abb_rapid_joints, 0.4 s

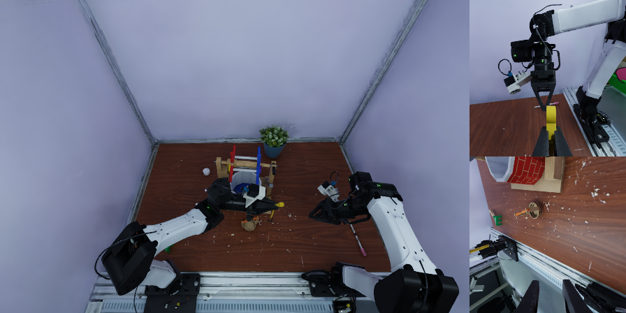R joints -9 69 61 -83 -42 -5, 186 -218 197, 8 66 -75, -3 -75 -66, 27. L joints -45 83 45 39 52 3, 184 -63 291, -12 -99 2, -99 12 -6, 8. Camera -104 50 895, 64 3 -77, 1 -100 -3
T_ROB_R: MoveAbsJ [-8.7,69.4,61.2,-82.7,-42.0,-4.9], vmax, fine, tool0;
T_ROB_R: g_MoveTo 26.9;
T_ROB_L: MoveAbsJ [-45.0,82.6,44.8,38.7,52.1,2.5], vmax, fine, tool0;
T_ROB_L: g_MoveTo 7.6;

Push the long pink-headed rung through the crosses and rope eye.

T_ROB_R: MoveAbsJ [-22.1,63.7,53.8,-78.8,-37.4,-17.0], vmax, fine, tool0;
T_ROB_R: g_MoveTo 27.0;
T_ROB_L: MoveAbsJ [-47.6,76.0,49.8,20.8,37.8,2.6], vmax, fine, tool0;
T_ROB_L: g_MoveTo 0.0;
